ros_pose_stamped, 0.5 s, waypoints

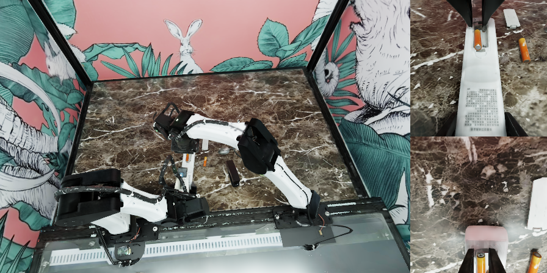R 290 89 37, 21 -2 -98, -14 -99 -1, 14. L 152 103 13, 79 -12 -59, -16 -99 0, 48. Camera -155 38 853, 52 -3 -85, -8 -100 -2
right_pose: {position: {x: 0.2899, y: 0.0888, z: 0.0368}, orientation: {x: 0.992, y: -0.068, z: 0.106, w: 0.003}}
right_gripper: {position: 0.0142}
left_pose: {position: {x: 0.1523, y: 0.1034, z: 0.0130}, orientation: {x: 0.890, y: -0.071, z: 0.449, w: 0.034}}
left_gripper: {position: 0.0484}

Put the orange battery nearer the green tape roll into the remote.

right_pose: {position: {x: 0.2684, y: 0.0899, z: 0.0447}, orientation: {x: 0.996, y: -0.063, z: 0.063, w: 0.009}}
right_gripper: {position: 0.0141}
left_gripper: {position: 0.0047}
